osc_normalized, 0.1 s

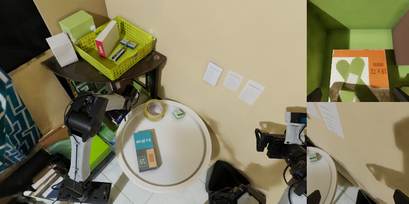R 188 -347 394, 83 2 -55, 2 -100 0, 95. L 415 276 68, 33 51 -79, 82 -58 -2, 94. Camera -83 31 960, 53 3 -84, 7 -100 1

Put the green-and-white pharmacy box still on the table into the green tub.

[0.000, 0.000, 0.000, 0.000, 0.000, 0.000, -1.00, -0.033, -0.085, 0.089, -0.001, -0.035, -0.011, -0.98]
